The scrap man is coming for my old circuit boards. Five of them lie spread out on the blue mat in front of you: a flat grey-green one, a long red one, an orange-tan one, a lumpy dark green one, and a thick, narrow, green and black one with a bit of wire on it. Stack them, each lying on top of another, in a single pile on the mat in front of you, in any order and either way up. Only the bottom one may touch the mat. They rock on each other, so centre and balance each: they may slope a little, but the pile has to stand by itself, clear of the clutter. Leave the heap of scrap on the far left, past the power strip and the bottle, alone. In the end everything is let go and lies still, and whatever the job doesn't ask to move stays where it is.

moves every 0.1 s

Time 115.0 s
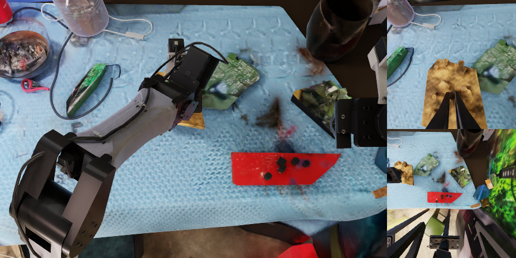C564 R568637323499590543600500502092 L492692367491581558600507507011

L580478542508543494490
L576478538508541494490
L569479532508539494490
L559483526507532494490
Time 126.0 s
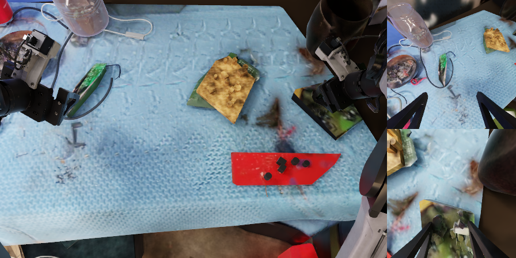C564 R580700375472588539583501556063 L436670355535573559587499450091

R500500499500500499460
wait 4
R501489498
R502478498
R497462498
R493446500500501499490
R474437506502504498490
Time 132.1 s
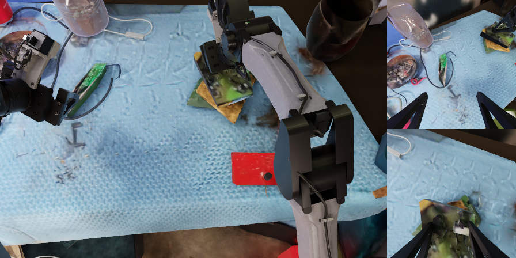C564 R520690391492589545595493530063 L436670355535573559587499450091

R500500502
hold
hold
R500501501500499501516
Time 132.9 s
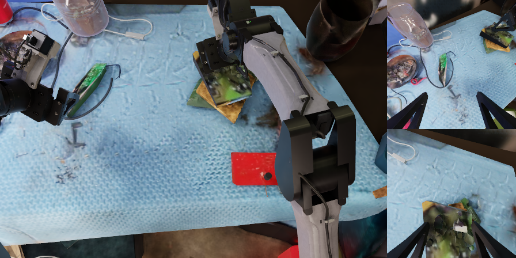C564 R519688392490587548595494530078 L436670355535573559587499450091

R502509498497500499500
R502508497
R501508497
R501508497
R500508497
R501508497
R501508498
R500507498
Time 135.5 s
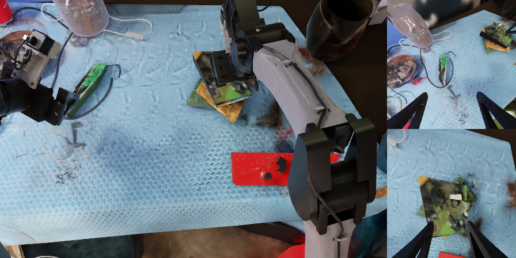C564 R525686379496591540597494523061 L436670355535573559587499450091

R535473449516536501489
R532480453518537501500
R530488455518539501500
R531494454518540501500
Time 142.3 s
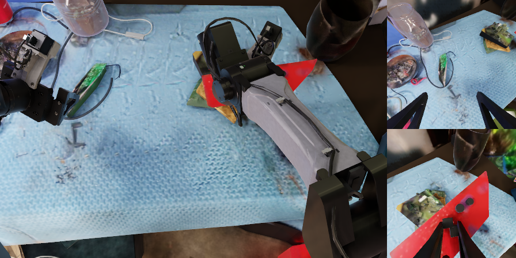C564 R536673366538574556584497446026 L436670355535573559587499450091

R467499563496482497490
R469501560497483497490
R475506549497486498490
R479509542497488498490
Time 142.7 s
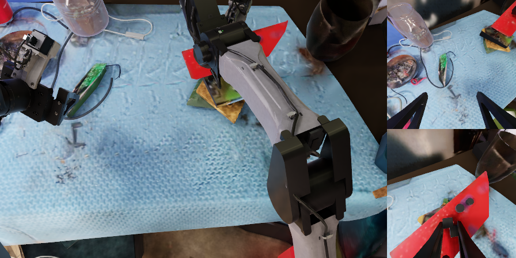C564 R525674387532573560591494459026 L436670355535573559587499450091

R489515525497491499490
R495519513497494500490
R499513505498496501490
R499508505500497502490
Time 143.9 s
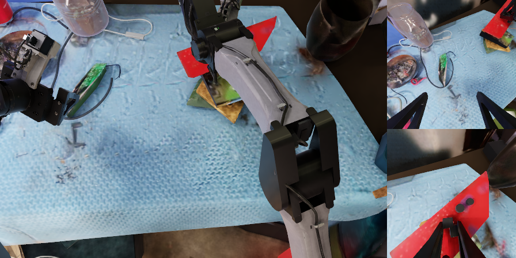C564 R522679393528574561594492467026 L436670355535573559587499450091

hold
hold
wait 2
R500506499
R501512500499500499490
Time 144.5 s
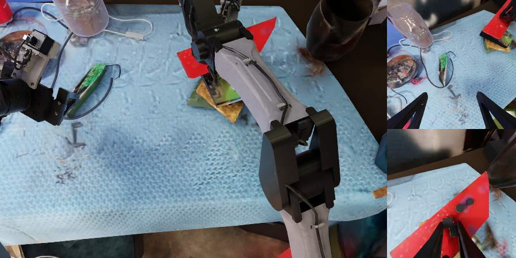C564 R522680393527575561594493467026 L436670355535573559587499450091

R501514500
R500512501
R500512502
R500511501
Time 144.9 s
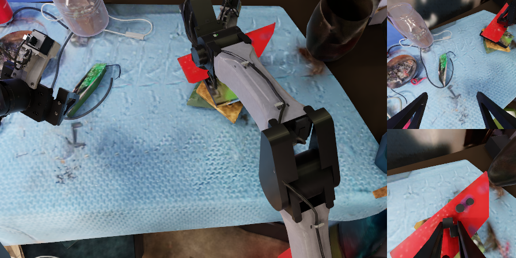C564 R522684392528575560594492467026 L436670355535573559587499450091

R500507502
R500505502
R500503502
R500503501
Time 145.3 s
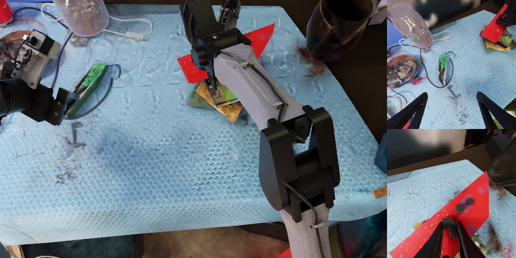C564 R522685393528575560594492467026 L436670355535573559587499450091

R500503500
R501502500
R501501500500500500523
R501500500500500500523
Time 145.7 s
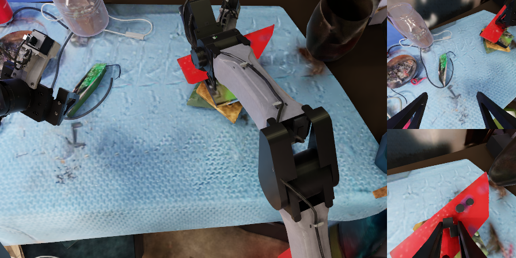C564 R522685393527575561594492467038 L436670355535573559587499450091

R501501500500500500520
R501501499
R501502498
R501501498
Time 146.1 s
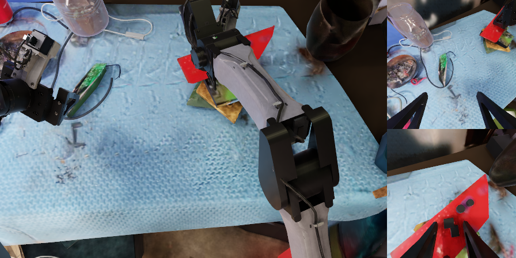C564 R522685393527574561594492467048 L436670355535573559587499450091

R501501498
hold
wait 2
R499489495 L500508509502501501500
R498479492 L499515518504502502500
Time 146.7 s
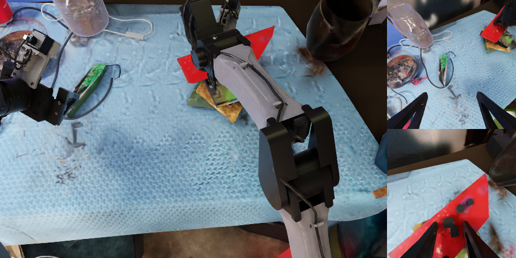C564 R522686393527575561594492467048 L436670355535572560587499450091

R499468486 L499528533507502502490
R499456482500498501500 L499537543509503503490
R511447472502493502508 L501540549512504504486
R523441461504488503508 L501537552514504505491
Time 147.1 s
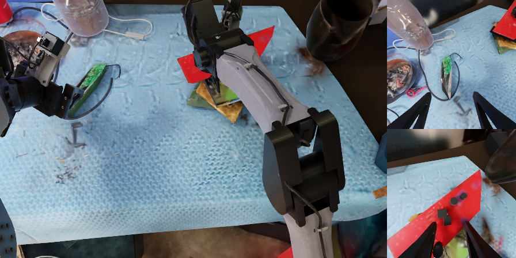C564 R525683386528578557595488470053 L436684367536570561585502448076

R534440448505481505512 L500530546513503505494
R541439451508478506508 L500526539511502504500
R541442452509475507512 L501518529509501503500
R536446453509472507508 L501512522508500503500
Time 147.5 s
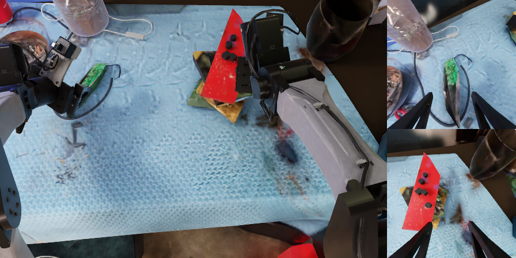C564 R542670366515579560599492486068 L437696375536568564584506446072

R532450451508470507512 L501502516507500503500
R531453449508469506509 L500499512506500502500
R527457449507469505511 L500499507504499501500
R522464446504468504507 L500501505
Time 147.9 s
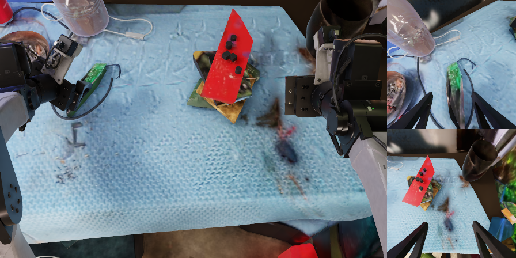C564 R560657351500575567600496505083 L437695378535565568584510446072

R513472450502470504508 L501503504
R507478453500472504505 L501504502
R498482461500475504505 L501504501
R493480469502479504500 L501504500
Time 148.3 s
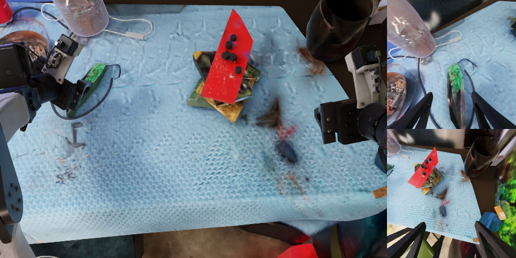C564 R568655339488576563598498520090 L437695379535564568584511447072

R487477480504483504500 L501502500
R485476488506488503500
R485476492506491503500
R487477494506493502500
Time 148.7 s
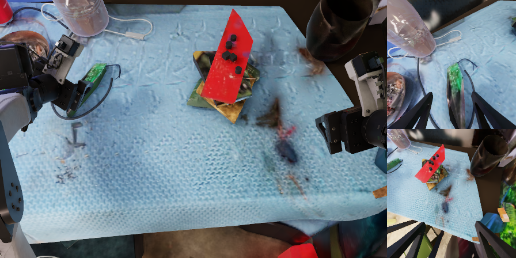C564 R568655335480577561595501530091 L437696379534564568584511447072

R488477495506495502500
R490477496507496502500
R491481497506497502500
R494488498503498502500
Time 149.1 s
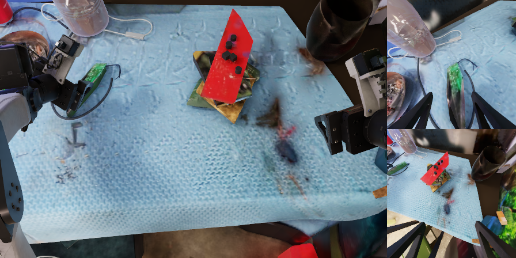C564 R566649334477573564594500534091 L437696379534564568584511447072

R497496500
hold
R500504501
R501504501
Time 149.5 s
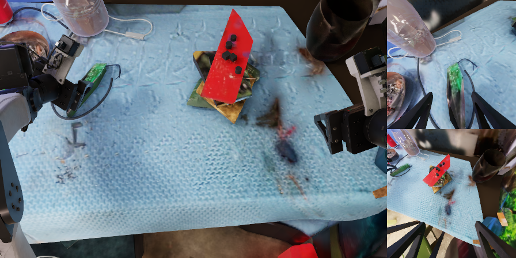C564 R565648334476573564594500534091 L437696379534564568584511447072

R501504501
R501503501
R501503501
R501503501
R501503501
R501503501
R500502501
hold
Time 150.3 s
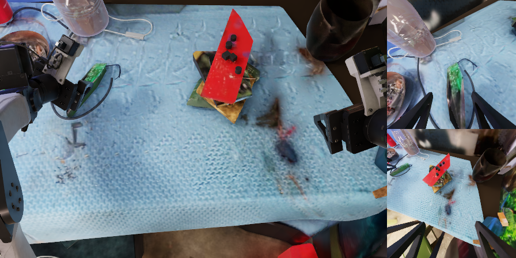C564 R565649334476573564594501534091 L437696379534564568584511447072

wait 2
L501506501
L502513501
L503519501
L502522501
L500521503
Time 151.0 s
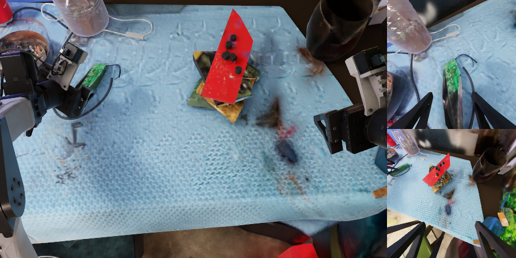C564 R565649334476573564594501534091 L438702378535565567584510447072

L498518504
L498515505
L498514505
L498509505
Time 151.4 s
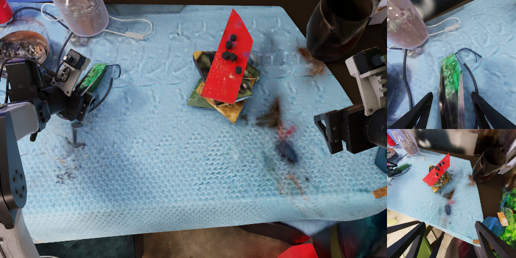C564 R565649334476573564594501534091 L438708378535565567584510446072

L499504504
L499500503
L499499503
L499500503
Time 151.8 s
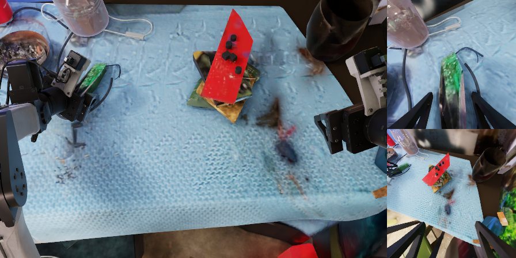C564 R565649334476573564594501534091 L438708378535565568584511447072

L499500503
L499500502
hold
hold
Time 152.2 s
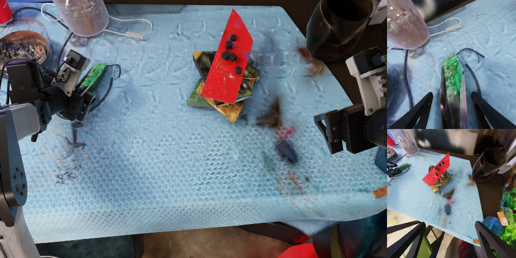C564 R565649334476573564594501534091 L438708379534564568584511447072

hold
hold
L500500500500501501460
L500499501500501501460
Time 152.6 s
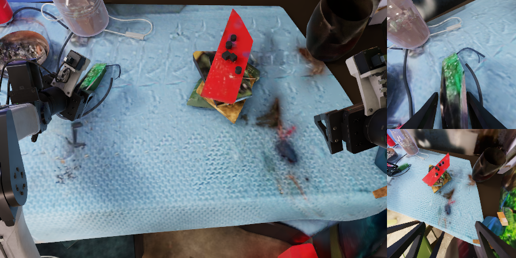C564 R565649334476573564594501534091 L437708379534564568584511447047

L500499501500501501460
L501500500499501500460
L501500500499501500460
L501500500499501500460
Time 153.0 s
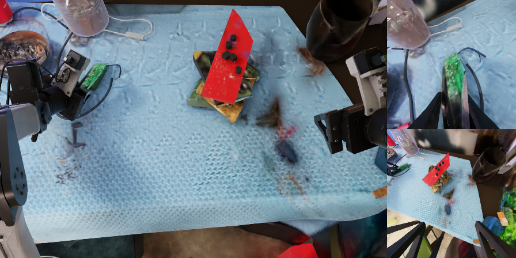C564 R565649334476573564594501534091 L437708379534564569584511447040

hold
hold
hold
hold
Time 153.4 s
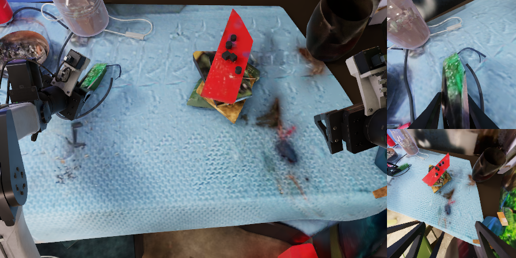C564 R565649334476573564594501534091 L437708379534565568584511447040

hold
hold
hold
R493503508501499499500
R486506517502498499500
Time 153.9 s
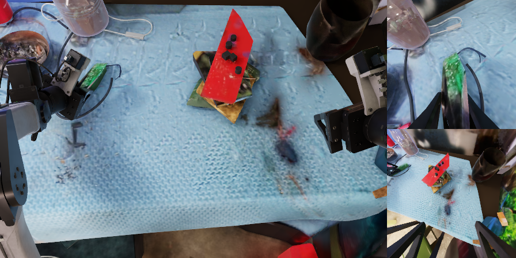C564 R565649335476573564594500534091 L437708379534565568584511447040

R473510532503497499490
R465512543504496498490
R459512554505496497487
R458512560507497497492
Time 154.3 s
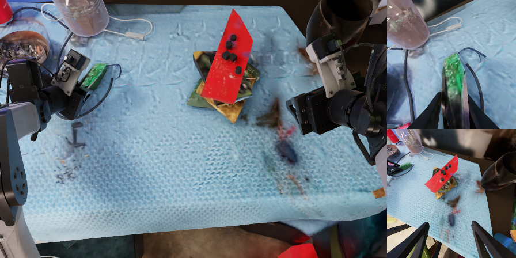C564 R552657347472574561591500542076 L437708379534565568584511447040

R457509565509498497487
R457502569511498497491
R456494572514498497488
R456492572514498497492
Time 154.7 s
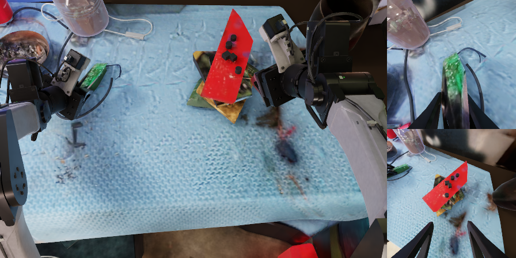C564 R537666366470574561588496548061 L437708379534565568584511447040

R459495565514498497488
R462498560512497498492
R471504548508499498500
R478507539504500498500
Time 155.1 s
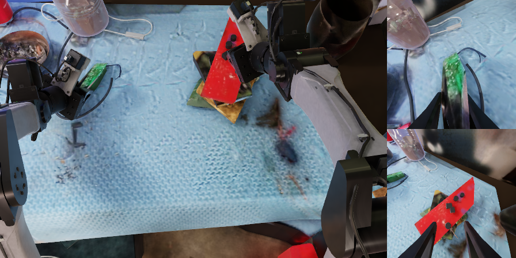C564 R527671381469571563586492551051 L437708379534565568584511447040

R487508527502501498500
R491506519501501499500
R494500512
R495493510
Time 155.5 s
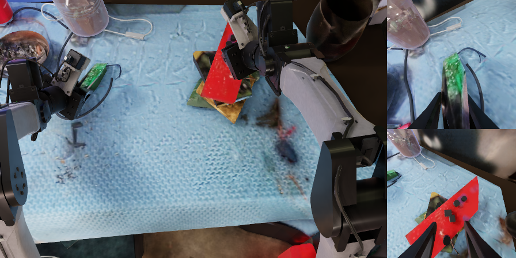C564 R525677386471574561586492550051 L437708379534565568584511447040

R495489509503500500500
R495488509504500500500
R495490508503500500500
R495492506
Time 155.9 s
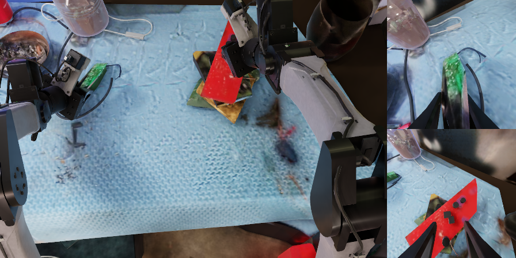C564 R524676387471573562586491550051 L437708379534565568584511447040

R495493505
R496496503
R498499501
hold
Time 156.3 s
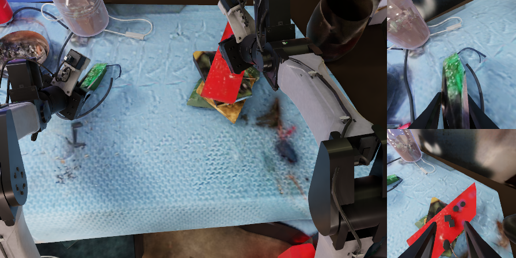C564 R523674388471571564586490550051 L437708379534565568584511447040

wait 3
R499507501
R497513502498500501500
R497517502497500501500
R497518502497500500500
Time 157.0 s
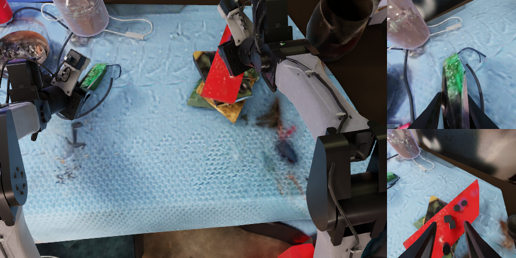C564 R523678389471573562586492550051 L437708379534565568584511447040

R497515501497500500500
R497513501
R498512501498500500500
R499513501
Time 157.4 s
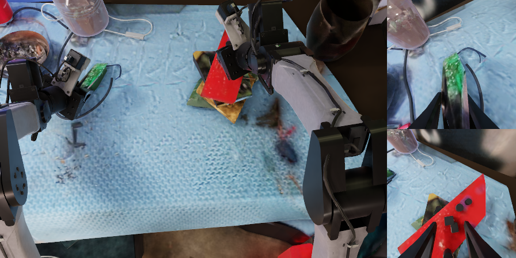C564 R523683389472576559586493550051 L437708379534565568584511447040

R499509501
R499505501
R499502501
hold
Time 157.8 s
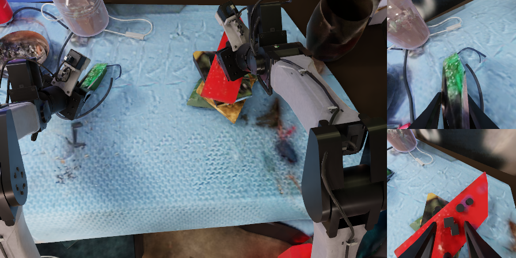C564 R522685389472576559586494550051 L437708379534565568584511447040

R500502500
R500502500
R500503500
R500503499
R500504498
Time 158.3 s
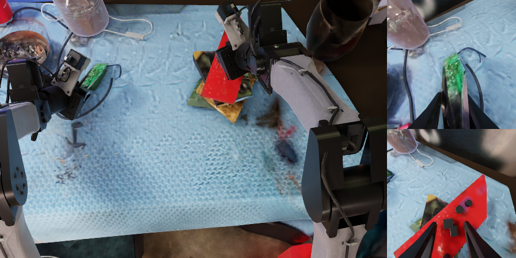C564 R522684390472575560586493550051 L437708379534565568584511447040

R500505498
R500505497
R500504497
R500503498
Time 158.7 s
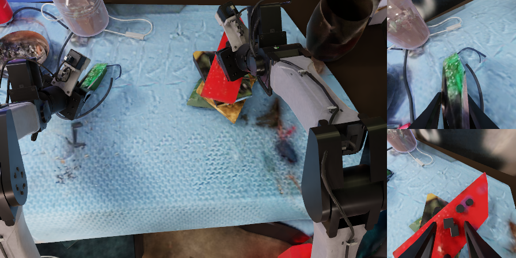C564 R522685389472575559586493550051 L437708379534565568584511447040

hold
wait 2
R500503497
R501505496
R501504496
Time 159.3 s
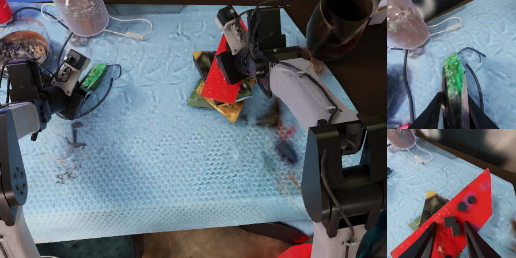C564 R523687388472576558586494550051 L437708379534565568584511447040

R500498499
R501498498
R501498498
R501498498
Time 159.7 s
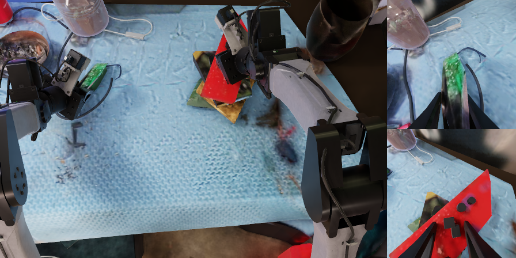C564 R522687389472575559586493550051 L437708379534565568584511447040

R501498497
R501498497499500500460
R501498497499500500460
R502498498499500499469
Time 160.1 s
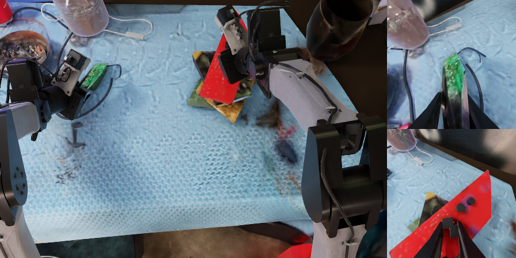C564 R522687389472575560586493550026 L437708379534565568584511447040

R502499497498500499475
R502499497498500500475
R501499497498500500475
R501499497
R501499497
R501498498
R501498498
R501498498
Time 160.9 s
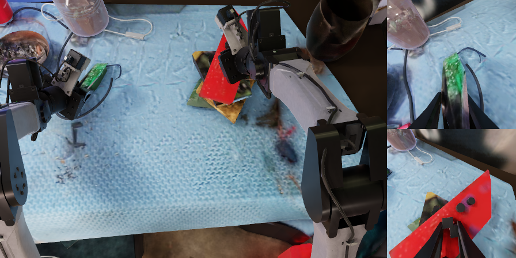C564 R522687389472575559586493550026 L437708379534565568584511447040

R501498499
R501498500
R501498500
R501498501
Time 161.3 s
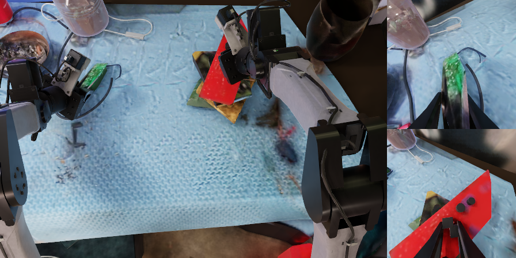C564 R523687388472576558586494550026 L437708379534565568584511447040

R501498501
R501498502
R500498502
R500498501
R500492501503499500490
R500485501504500500490
R500481502505500501490
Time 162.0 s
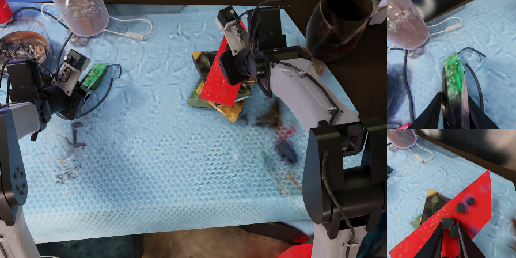C564 R523687387472578557586495550026 L437708379534565568584511447040

R499476505507501501490
R498476509508506502490
R497476512509511502490
R496477514510516503490
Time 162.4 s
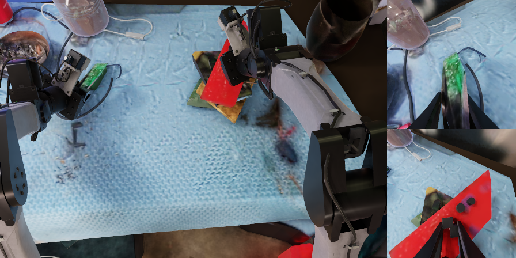C564 R524686386476579557589494545026 L437708379534565568584511447040

R494478514510519503490
R493478515510521503490
R495478517510523504490
R497477518511524504490
